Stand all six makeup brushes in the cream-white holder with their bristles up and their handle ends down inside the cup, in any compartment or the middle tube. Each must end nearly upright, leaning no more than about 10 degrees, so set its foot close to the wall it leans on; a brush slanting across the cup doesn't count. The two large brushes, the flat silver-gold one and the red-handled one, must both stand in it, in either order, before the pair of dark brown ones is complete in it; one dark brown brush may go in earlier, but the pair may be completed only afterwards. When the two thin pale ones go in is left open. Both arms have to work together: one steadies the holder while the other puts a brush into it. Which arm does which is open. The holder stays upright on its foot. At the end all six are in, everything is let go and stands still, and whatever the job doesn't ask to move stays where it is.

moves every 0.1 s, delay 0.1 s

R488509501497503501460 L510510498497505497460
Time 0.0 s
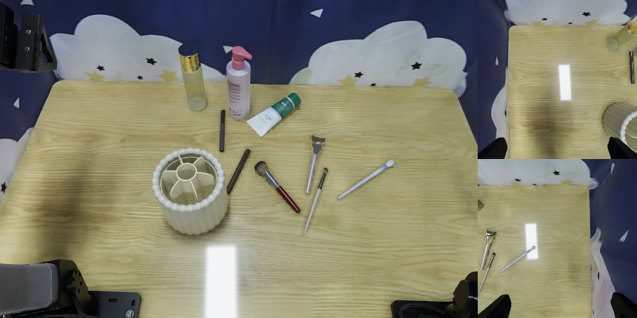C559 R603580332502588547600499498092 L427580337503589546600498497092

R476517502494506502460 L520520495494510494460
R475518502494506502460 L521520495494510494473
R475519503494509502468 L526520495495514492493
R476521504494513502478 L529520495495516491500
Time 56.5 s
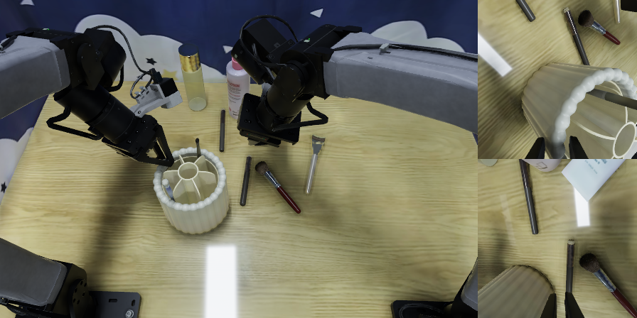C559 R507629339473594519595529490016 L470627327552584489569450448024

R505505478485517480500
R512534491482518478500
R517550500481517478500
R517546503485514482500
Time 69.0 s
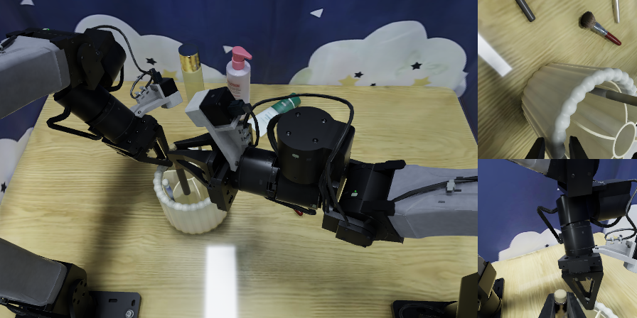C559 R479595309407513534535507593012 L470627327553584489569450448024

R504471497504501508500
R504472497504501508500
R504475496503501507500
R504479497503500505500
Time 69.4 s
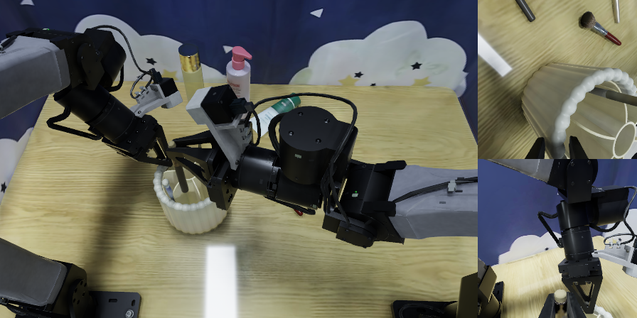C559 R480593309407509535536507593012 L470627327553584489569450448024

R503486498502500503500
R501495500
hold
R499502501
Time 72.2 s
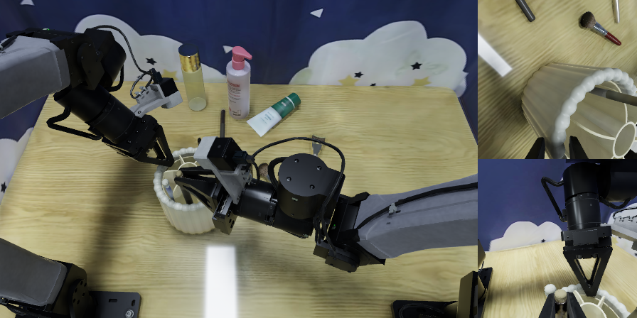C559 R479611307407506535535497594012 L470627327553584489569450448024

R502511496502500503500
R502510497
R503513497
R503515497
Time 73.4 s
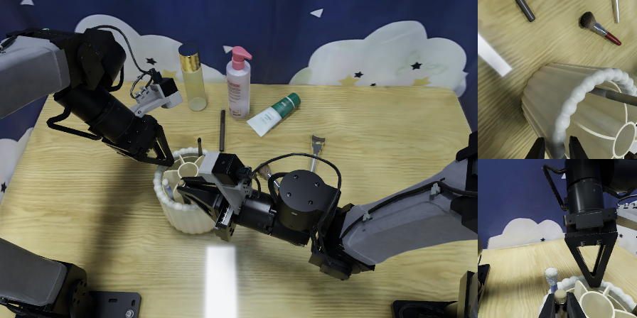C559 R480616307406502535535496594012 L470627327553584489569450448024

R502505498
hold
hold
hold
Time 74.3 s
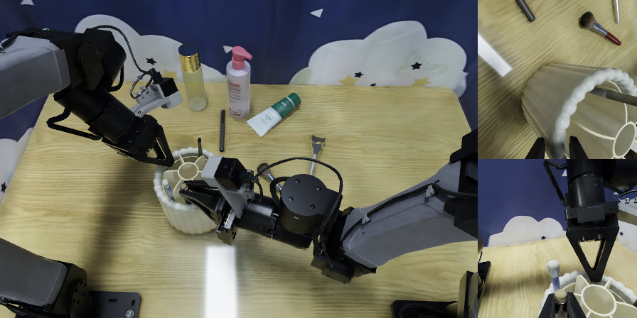C559 R480617306406502535535496594014 L470627327553584489569450448024

R500501500500500499505
hold
hold
hold
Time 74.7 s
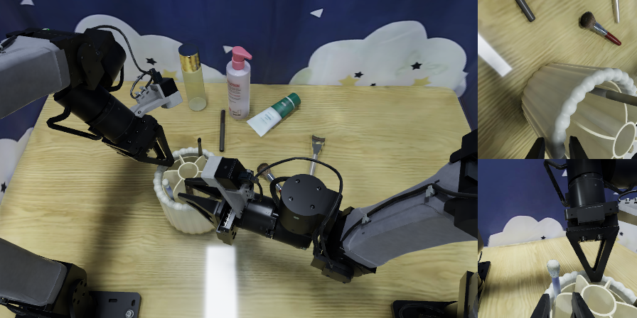C559 R480617306406502535535495594022 L470627327553584489569450448024

hold
R505498498
R511496496
R522488491
R529476489
R528470494498502499500
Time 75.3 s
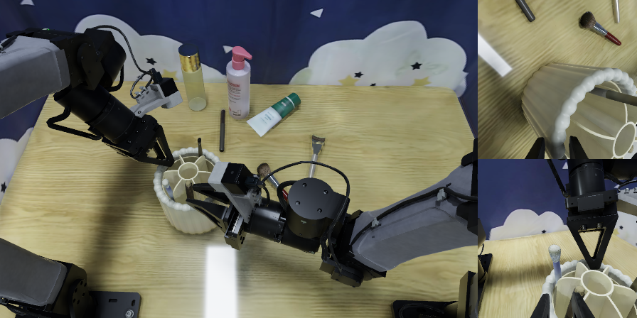C559 R486617303406505535535495594022 L470627327553584489569450448024

R523474500494503494500
R518489509489505487511
R516503515485507482511
R512509521481508479506
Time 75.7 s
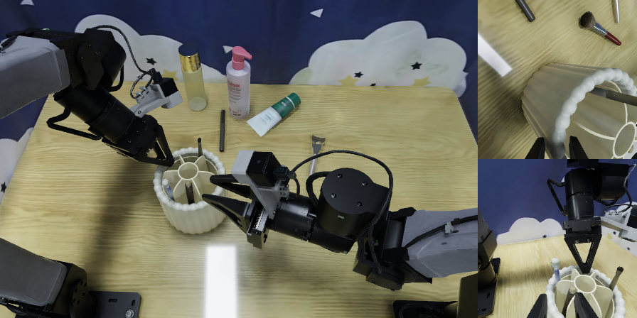C559 R492608303408511537537496593032 L470627327553584489569450448024

R511509523479509478500
R512507523479509477500
R515505521479509477500
R518504519479509477500
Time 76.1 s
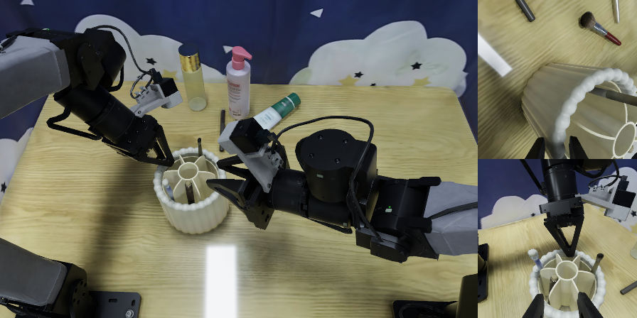C559 R493609310416536540544503590032 L470627327553584489569450448024

R521503517478509477500
R522505515478509476500
R523510514477508475500
R524517511476508474500
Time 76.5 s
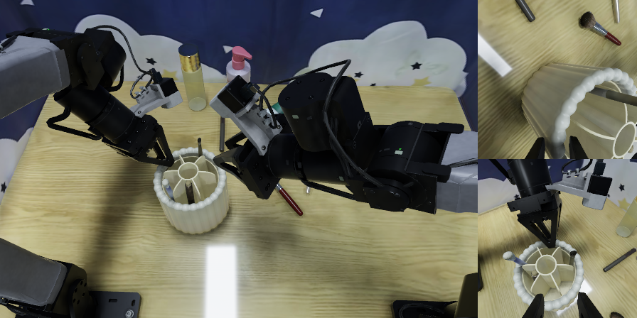C559 R496606316426555540551506586032 L470627327553584489569450448024

R527519509476508475500
R527519508476508475500
R527518506476507476500
R527519506476507477500
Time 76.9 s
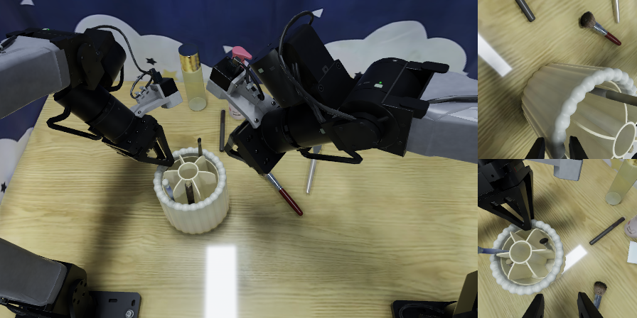C559 R500609323448579532560507580032 L470627327553584489569450448024

R528521503476507477500
R528523502475507477500
R527524501475507477500
R528527500475507477500
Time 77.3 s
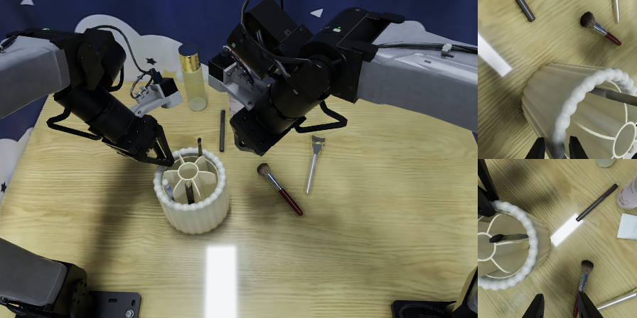C559 R505616329468593519566507575032 L470627327553584489569450448024

R529529499476508477500
R529531498477510477500
R528531499478511477500
R525521495483510482500
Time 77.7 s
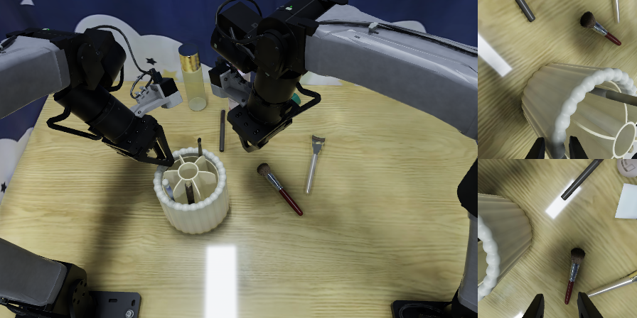C559 R508625333485599506571507570032 L470627327553584489569450448024

R524518495486510484500
R524514494490510486500
R521513498492510488500
R520513498492509489500
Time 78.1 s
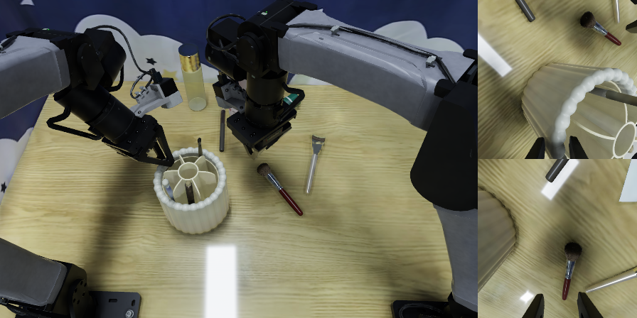C559 R510632333497600497575505566032 L470627327553584489569450448024

R518512497493508491500
R515509496495507493500
R514508495495506494500
R514510495495505494500
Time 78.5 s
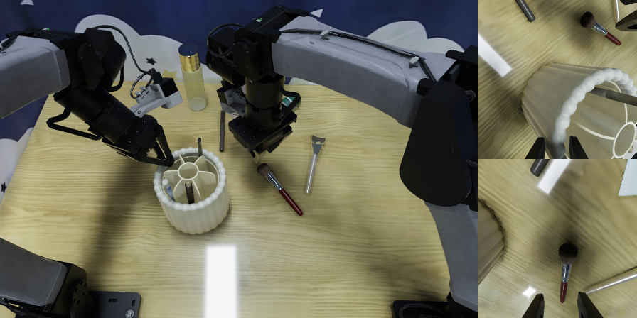C559 R512635334501600494577503563032 L470627327553584489569450448024

R514513495495505494500
R513514495496505495500
R512513496496505495500
R511509497497505496500
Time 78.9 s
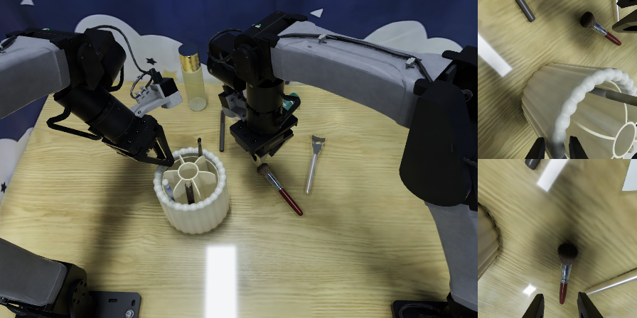C559 R513638333503600493577502563032 L470627327553584489569450448024

R509505498497505496500
R510504498497505496500
R510503497497505496500
R510503497496505496500
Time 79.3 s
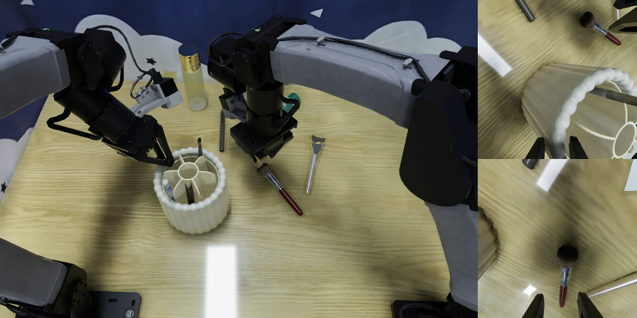C559 R512639333502600493578502563032 L470627327553584489569450448024

R510503497496504496500
R510503497496504496500
R509503496496503496500
R507501495497502497500
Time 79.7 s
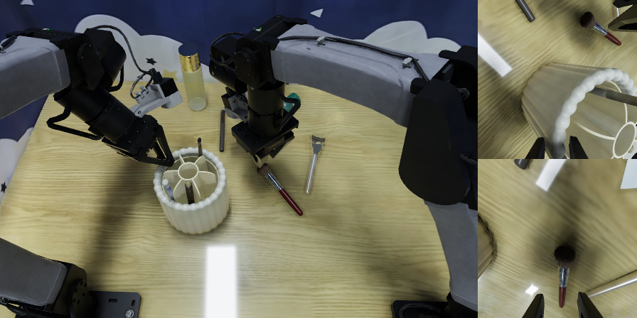C559 R514640334504600492580502560032 L470627327553584489569450448024

R504499496
R502498497
R501498498
hold
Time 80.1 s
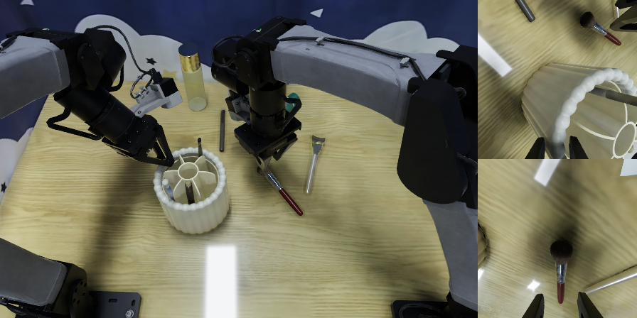C559 R515640333506599490580501559032 L470627327553584489569450448024

hold
hold
R495511506503500504500
R491522511506501506500
R490521512507501507500
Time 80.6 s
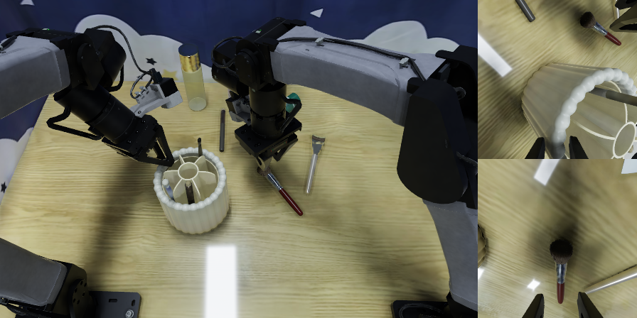C559 R515641332506599490580501559032 L470627327553584489569450448024

R490520512507501507500
R490517511506501506500
R493516509505501505500
R495514507504501504500
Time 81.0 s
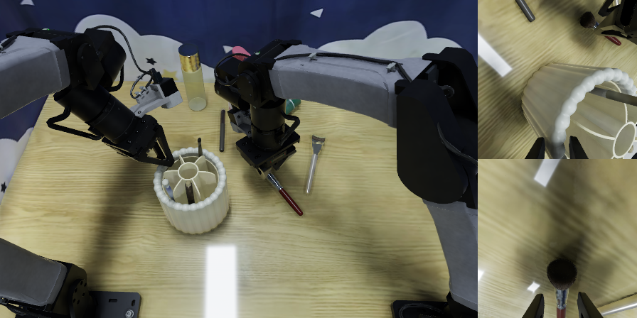C559 R515650332505599491581501559032 L470627327553584489569450448024

R496514506503501503500
R497512505503501503500
R497510505502501503500
R499510503501501502500
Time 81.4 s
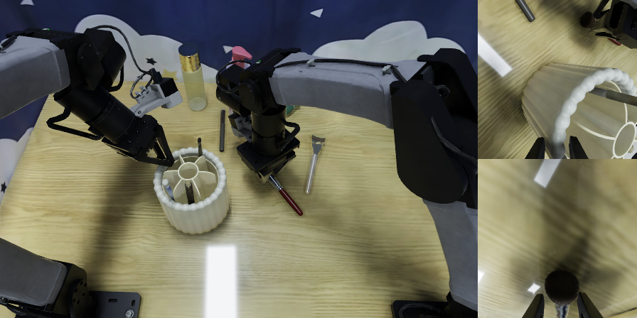C559 R516653332505599491581501559032 L470627327553584489569450448024

R499507502501500501500
R501508499500500500500
R501508498499500500500
R501508499
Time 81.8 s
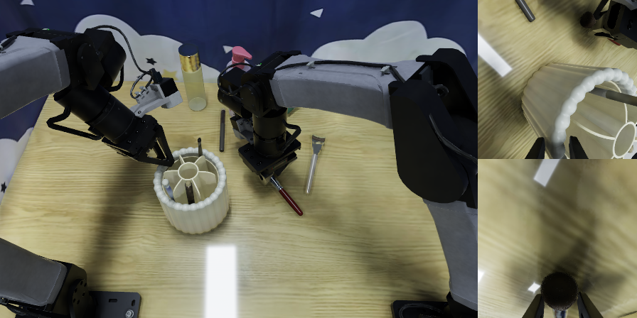C559 R517654331506599490581501559032 L470627327553584489569450448024

R500506500
R500506500
R500506500
R500506500
R500506500
R499505501
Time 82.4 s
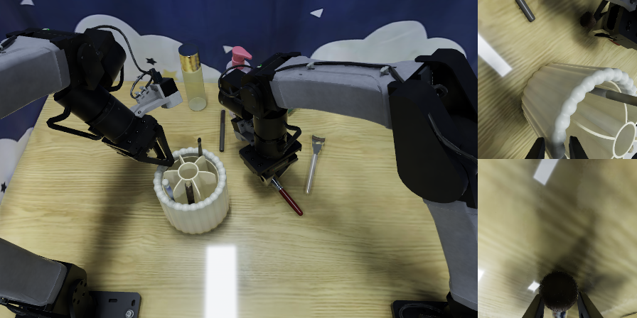C559 R517654331506599490581501559032 L470627327553584489569450448024

R498504502
R498504502
R498504502
R498504502
R498504502
R498504502
R498504502
R498504502
R498504502
R498504502501500501495
R498504502501500501495
R498504502501500501492
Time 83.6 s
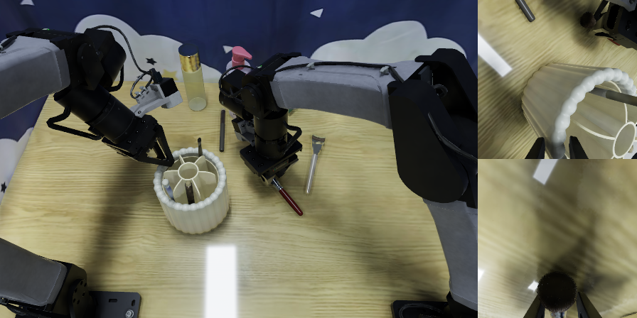C559 R518654331506599490581501558028 L470627327553584489569450448024

R497504500501500501492
R497504499500500501492
R496504499500499501492
R496504499500499501492
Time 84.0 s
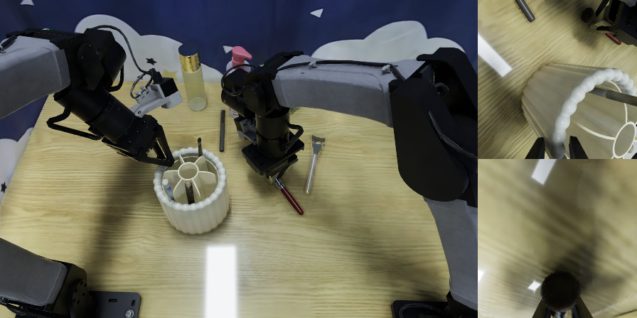C559 R519654332507599490582500558018 L470627327553584489569450448024

R495504498500499501492
R494504498500499502495
R494504498500499502495
R494496499500499502506
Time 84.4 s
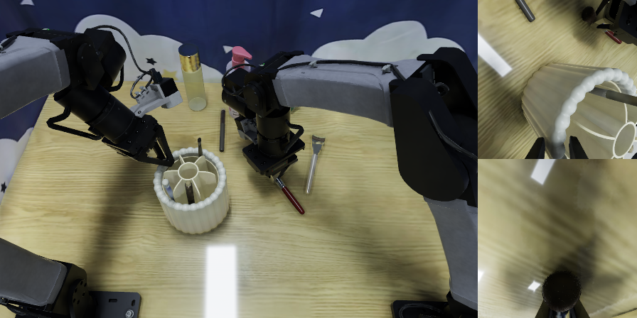C559 R519654332507599490582500558016 L470627327553584489569450448024

R494488499
R493475500
R492461501
R490450501504497507500
R491445498506495510500
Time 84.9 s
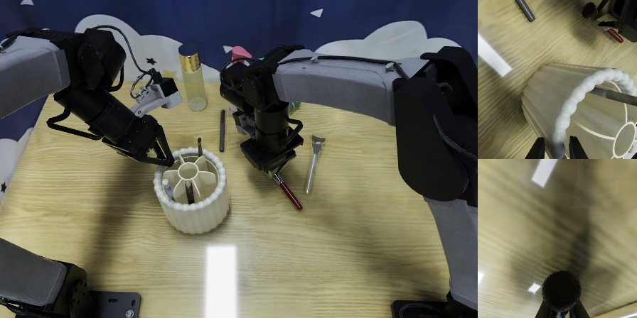C559 R517651334505600492582500558016 L470627327553584489569450448024

R491443494510493515500
R488437495513490519500
R482437497516489523500
R475440502518488526500
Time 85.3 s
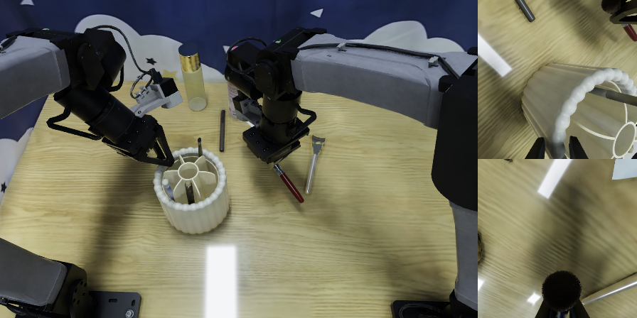C559 R516639333495600499580504560016 L470627327553584489569450448024

R473445502519487526500
R471447502519486526500
R470446503521486527500
R469444502521486528500
